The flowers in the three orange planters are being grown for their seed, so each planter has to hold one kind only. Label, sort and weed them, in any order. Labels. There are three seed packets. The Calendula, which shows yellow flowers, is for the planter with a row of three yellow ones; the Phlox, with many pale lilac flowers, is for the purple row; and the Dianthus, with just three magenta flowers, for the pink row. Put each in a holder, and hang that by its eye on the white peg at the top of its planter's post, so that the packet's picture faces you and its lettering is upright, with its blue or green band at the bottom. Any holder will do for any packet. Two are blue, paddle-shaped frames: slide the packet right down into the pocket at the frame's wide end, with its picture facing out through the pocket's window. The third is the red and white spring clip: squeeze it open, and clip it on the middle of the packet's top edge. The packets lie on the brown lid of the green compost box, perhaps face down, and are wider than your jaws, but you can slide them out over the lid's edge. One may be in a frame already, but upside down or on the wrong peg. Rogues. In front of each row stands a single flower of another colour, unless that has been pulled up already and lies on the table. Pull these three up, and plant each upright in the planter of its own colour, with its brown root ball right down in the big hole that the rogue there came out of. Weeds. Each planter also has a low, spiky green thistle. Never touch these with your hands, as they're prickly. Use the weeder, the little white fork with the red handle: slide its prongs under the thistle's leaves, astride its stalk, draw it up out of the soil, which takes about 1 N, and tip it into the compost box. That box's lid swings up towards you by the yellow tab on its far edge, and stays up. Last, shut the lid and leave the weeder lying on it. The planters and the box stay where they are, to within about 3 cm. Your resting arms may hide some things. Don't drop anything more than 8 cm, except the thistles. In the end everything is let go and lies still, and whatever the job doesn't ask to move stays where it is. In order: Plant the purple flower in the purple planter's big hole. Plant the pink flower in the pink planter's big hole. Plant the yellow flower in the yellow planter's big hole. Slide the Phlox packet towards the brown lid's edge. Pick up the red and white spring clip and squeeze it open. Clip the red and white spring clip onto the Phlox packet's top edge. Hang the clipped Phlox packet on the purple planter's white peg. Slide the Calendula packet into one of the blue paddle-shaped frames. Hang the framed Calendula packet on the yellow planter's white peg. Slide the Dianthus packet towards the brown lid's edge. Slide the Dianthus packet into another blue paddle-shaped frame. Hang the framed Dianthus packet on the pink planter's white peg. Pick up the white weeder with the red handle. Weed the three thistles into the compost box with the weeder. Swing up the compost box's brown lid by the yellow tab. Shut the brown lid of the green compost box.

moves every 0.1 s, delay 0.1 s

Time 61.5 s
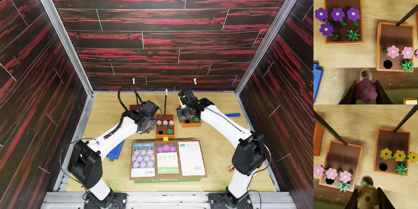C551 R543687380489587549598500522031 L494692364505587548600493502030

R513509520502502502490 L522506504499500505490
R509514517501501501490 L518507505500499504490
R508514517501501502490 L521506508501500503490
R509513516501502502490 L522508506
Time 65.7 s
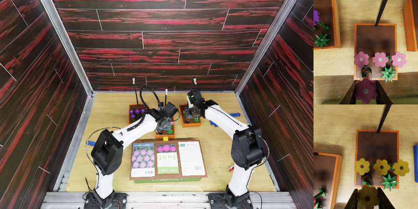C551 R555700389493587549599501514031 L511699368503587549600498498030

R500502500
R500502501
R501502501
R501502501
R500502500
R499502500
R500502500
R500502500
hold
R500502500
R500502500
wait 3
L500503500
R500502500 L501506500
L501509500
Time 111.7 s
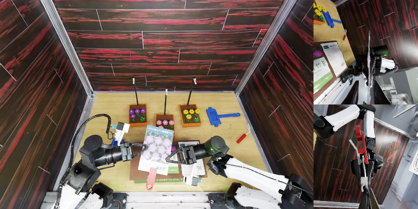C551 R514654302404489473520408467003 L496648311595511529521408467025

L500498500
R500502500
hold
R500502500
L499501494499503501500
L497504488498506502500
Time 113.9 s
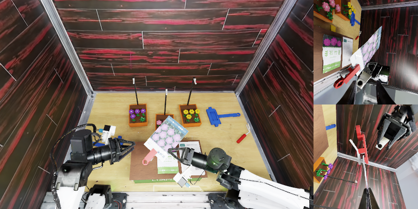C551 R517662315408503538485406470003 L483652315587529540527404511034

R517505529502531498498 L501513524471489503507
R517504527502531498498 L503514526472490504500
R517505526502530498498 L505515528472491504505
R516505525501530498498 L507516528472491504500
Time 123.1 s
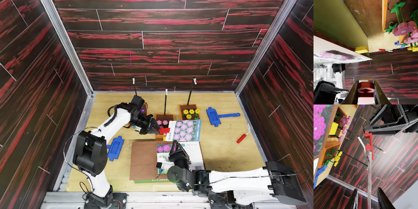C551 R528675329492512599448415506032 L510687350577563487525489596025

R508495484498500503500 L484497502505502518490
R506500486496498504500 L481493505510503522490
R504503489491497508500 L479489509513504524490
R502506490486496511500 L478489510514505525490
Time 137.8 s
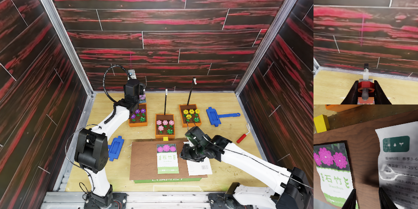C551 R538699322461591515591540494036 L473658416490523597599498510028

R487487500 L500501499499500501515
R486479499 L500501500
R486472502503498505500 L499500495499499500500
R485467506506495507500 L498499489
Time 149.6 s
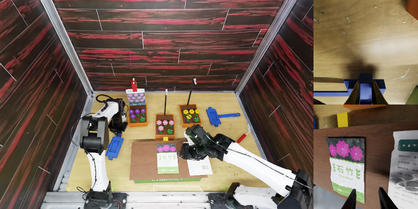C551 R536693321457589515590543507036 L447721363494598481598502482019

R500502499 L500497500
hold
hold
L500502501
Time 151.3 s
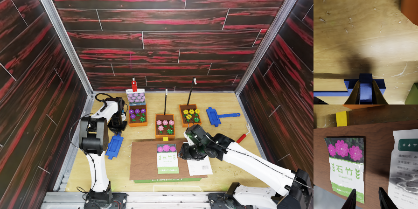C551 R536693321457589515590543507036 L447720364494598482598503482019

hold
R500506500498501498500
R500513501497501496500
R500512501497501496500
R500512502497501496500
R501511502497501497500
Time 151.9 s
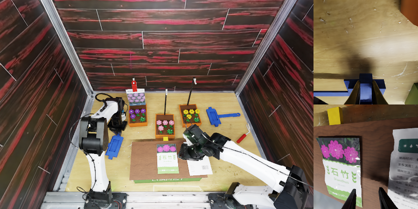C551 R536697321460591512592540505036 L447720364494598482598503482019

R500511502497501497500
R500508501498501498500
R500504501
hold
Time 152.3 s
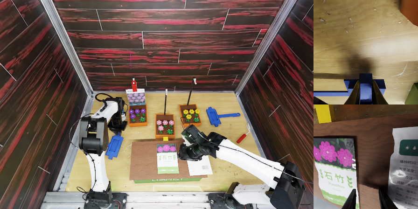C551 R536699321463592509593537504036 L447720364494598482598503482019

R502502501
R504502501
R506502501500502500500
R508502501
R509502500500503500500
R510502499501503500500
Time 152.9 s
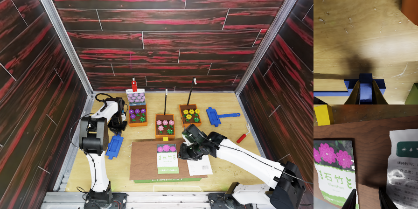C551 R536699322463592510593537503036 L447720364494598482598503482019

R509502498
R508502498
R506502499
R506503499
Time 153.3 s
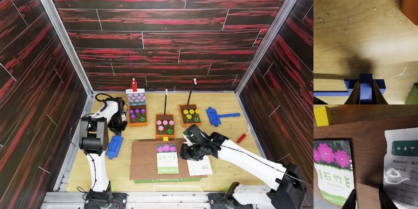C551 R537699322462592510593538502036 L447720364494598482598503482019

R505502499
R505502499
R504502499
R503502500
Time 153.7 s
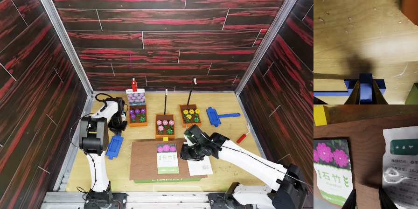C551 R538699321462592510593538502036 L447720364494598482598503482019

R502502500
R501502500
R501502500
R501502500
R501502500
R501502500
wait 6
R495498500
R488494500
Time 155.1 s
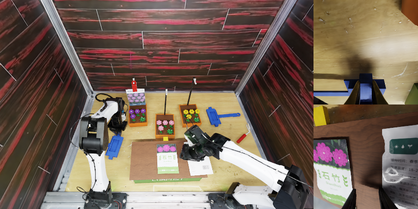C551 R538699321462592511592538501036 L447720364494598482598503482020

R488487498499500499500
R488480498498500498500
R493472493497497500500
R497467490496494502500
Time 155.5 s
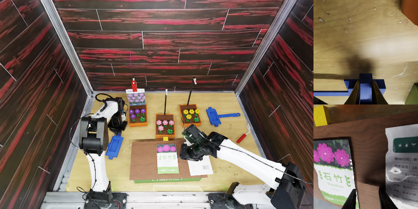C551 R537698321465593510594535500036 L447720364494598482598503482020

R499467490498490508500
R499466493500486515500
R504466499505484521500
R507465503509484524500
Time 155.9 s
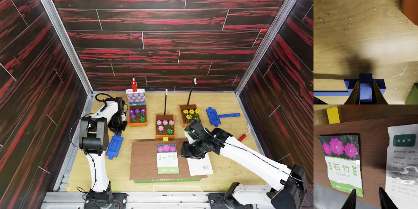C551 R538691321460591507592540503036 L447720364494598482598503482020

R517474503511485523500
R522480503512487522500
R520484502512488520500
R520486500511490520500
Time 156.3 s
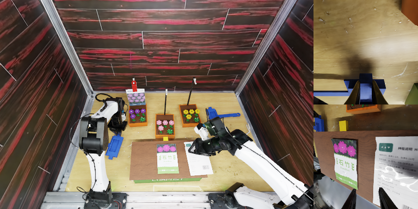C551 R549687324445582512583555509036 L447720364494598482598503482020

R521488500511492521500
R520490499509494520500
R520492498508496521500
R521495497507497522500
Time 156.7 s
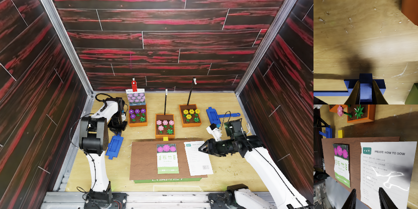C551 R560688326434573519575566508036 L447720364494598482598503482020

R513493497506496518500
R511494497506496519500
R510494499506496520500
R516498501505500522500
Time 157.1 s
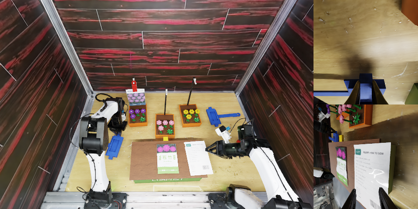C551 R569691327426563524566575505036 L447720364494598482598503482020

R514498501505500523500
R509495501507498523500
R508493501509499522500
R507491503510500521500
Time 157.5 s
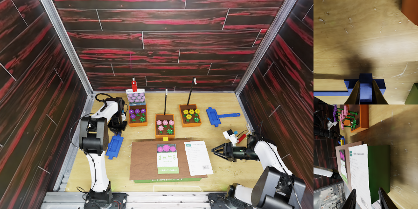C551 R577697327418550526552585499036 L447720364494598482598503482020

R507490503511501521500
R506491506510503521500
R505492508509505521500
R502489508508505516500
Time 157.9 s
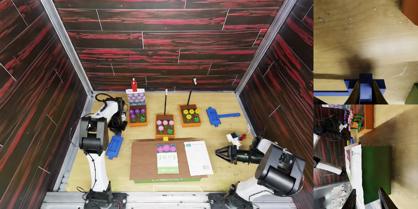C551 R581700327410534528536593501036 L447720364494598482598503482020

R497488508506505512500
R493487507504505509500
R491489506501506508500
R491492507500506508500
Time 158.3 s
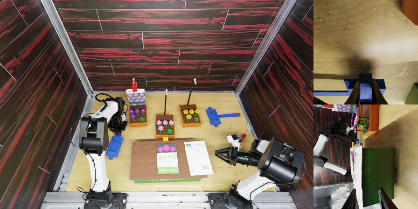C551 R581701327409526531528596503036 L447720364494598482598503482020

R493492508501505506500
R494490509502504505500
R494488509502504505500
R494488508502504505500
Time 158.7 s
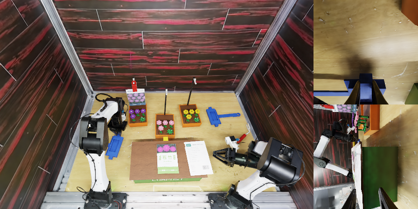C551 R578702327408524532526597501036 L447720364494598482598503482020

R495488508502504505500
R498488508502504504500
R499488509503504504500
R499487508503504504500
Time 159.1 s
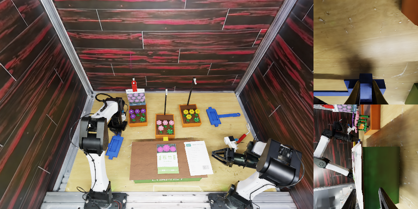C551 R577702327408524532525597501036 L447720364494598482598503482020

R499488508502503504500
R499488507502503504500
R500489506502503504500
R501491505501502503500
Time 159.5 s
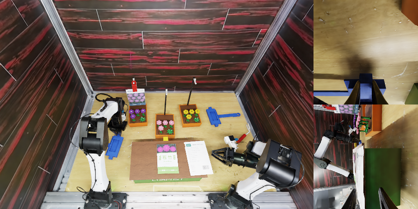C551 R577701327408522534524597502036 L447720364494598482598503482020

R500493504
R500496502
hold
hold
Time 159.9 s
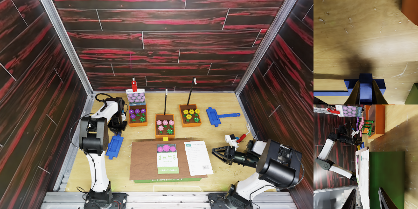C551 R577699329409520535522598502036 L447720364494598482598503482020

hold
hold
hold
R492501499
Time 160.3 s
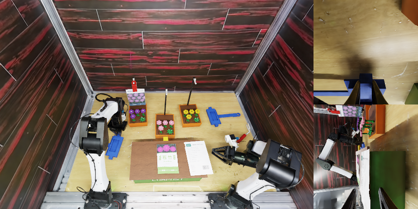C551 R577699329408519535521598502036 L447720364494598482598503482020

R485501499
R484501499
R487503501
R491504505498503502500
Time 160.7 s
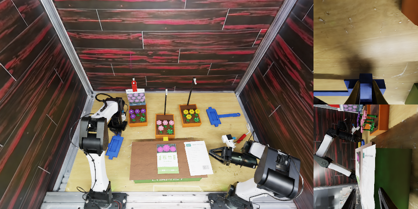C551 R572698327408521533524597505036 L447720364494598482598503482020

R491505505498503502500
R494503506499503502500
R495502507499503502500
R495502507499502502500
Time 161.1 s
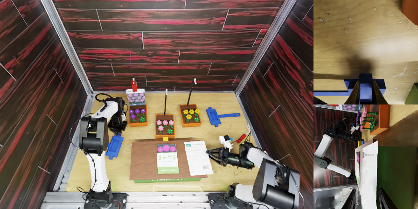C551 R569698326408521533524597503036 L447720364494598482598503482020

R494502506
R495501507
R497501507
R500500507
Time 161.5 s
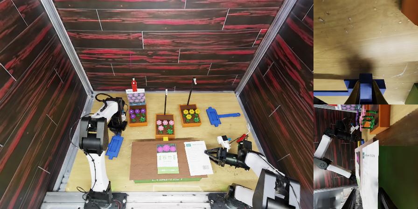C551 R566699327408521533523597502036 L447720364494598482598503482020

R501500506
R501500505
R501501504
R501501503
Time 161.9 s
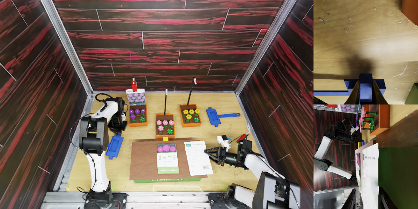C551 R566699327408521534523597500036 L447720364494598482598503482020

R501501503
R500500502
hold
hold
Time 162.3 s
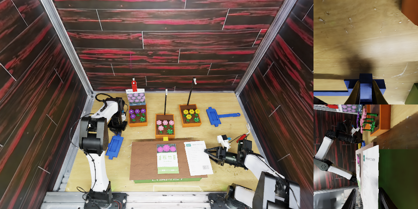C551 R566699328408520535522598502036 L447720364494598482598503482020

hold
hold
hold
R500499500500500500490 L502490491498496498490
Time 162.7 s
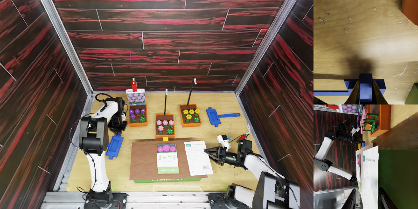C551 R566699328408520535522598502036 L447720364494598482598503482020

R501498500500500500490 L503479482495491497490
R501497500500500500483 L506466477497486495490
R501497500501500500488 L507454477500483494490
R501496501501500499494 L507448482503483494490
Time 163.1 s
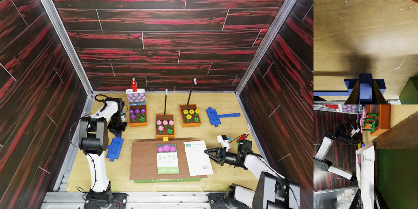C551 R566699328408520534522598501019 L448717360498597477599500489020

R501495502502500499492 L510446484506482494490
R502494502502500499493 L513448487506481493490
R502493502 L514453491507483493490
R502492503502500499494 L518452495510482492490
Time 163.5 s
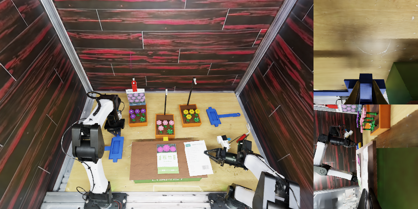C551 R566699327408520534521598500006 L450704355506598481600495505020

R501492502502500499494 L521451497512481491490
R501494502 L519458499511483492490
R501495501 L524457500511483491490
R501496499 L530457500510482490490
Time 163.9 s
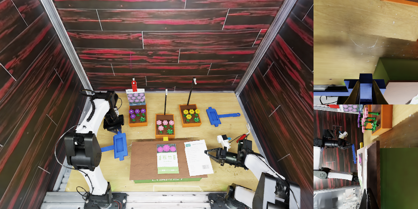C551 R566697327408519534521598501002 L454693353515599491597488522020

R501496499 L527463501509485491490
R502491494501498499498 L530462499508482490490
R504487490501497498498 L533462497506479488490
R504487491501497498498 L528468498505483490490
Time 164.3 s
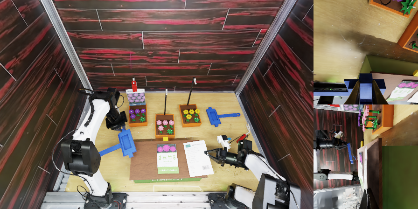C551 R566696327408519533521598501002 L462685353522598499591480536020

R506487493500498499498 L533470495502482488490
R507487496499499499498 L537472493499480487490
R507489498 L532476494500484489490
R506481500494501502498 L535477491497484489490
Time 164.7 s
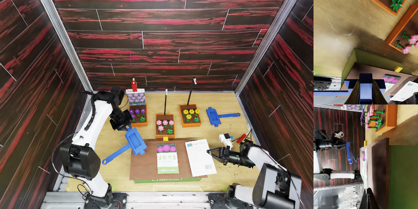C551 R568692326407519532520598502002 L471680350530596501582474551020

R504474501489502505498 L537479488495484489490
R504476502488502506498 L534481489496486490490
R501470503486503508498 L536483485493487489490
R499464504484503510498 L537485483491487489490
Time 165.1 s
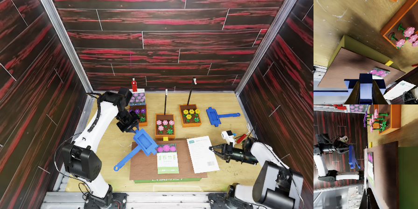C551 R569686328407517532517598497002 L481679346536593497573474564020

R498464505485503510498 L535487483492489490490
R494458504488501509498 L538489481490490489490
R489456500489499508498 L538492480489490489490
R488456499491498507498 L537493481489491489490
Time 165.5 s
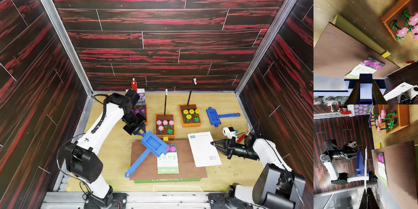C551 R569676330406514532510599487002 L491678341542590490565478573020

R486455497497497505498 L538493482488491488490
R483456495500495503498 L538493483488491487490
R483459495503494502498 L537493484488491487490
R481459494509492499498 L539496481485492487490
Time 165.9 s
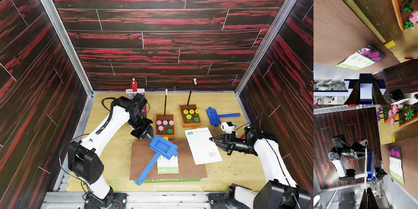C551 R563662328404511526508599489002 L502679334549585480557486581020

R480461492513491498498 L542496478483493486490
R485471494511493498498 L534495482486495488490
R486472493515493497498 L531497483486495489490
R485473493518492495498 L529499485485495489490
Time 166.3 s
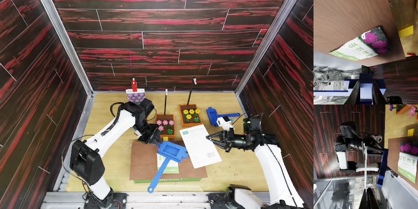C551 R557653325402510517510600500003 L510680327556577471551495586020

R481471489522490494498 L525499487486496490490
R481471487526491493498 L521496491489497491490
R483475488527493493498 L516492496494498492490
R484477490528494493498 L512492498497498493490
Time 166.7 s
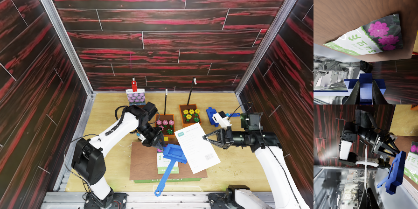C551 R550645320401510506511598519003 L514682324560572465548502588020

R484478493529494494498 L509493498498499494490
R484478494530495495498 L507494498499500495490
R484479494532496495498 L507492498499501495490
R484478493533496496498 L507492497499501495490
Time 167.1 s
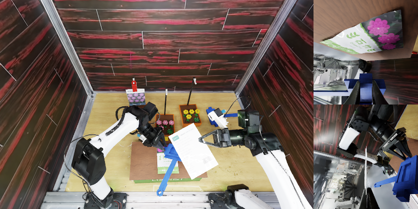C551 R544639315401513496511589544003 L516682324562570465547503588020

R483476493535497497498 L506493498499501496490
R483476493535498498498 L504494499500500497490
R483477492535498499498 L503496500
R483476492536499499498 L501497501
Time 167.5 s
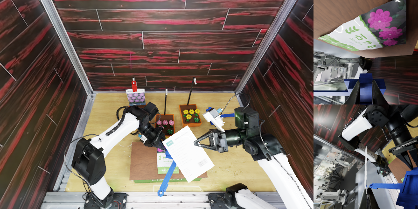C551 R538635309402517491507577564003 L517681324564568464547503588020

R482476492536500500498 L500498500
R482476492536501500498
R483478493536502501498
R483477495536503501498
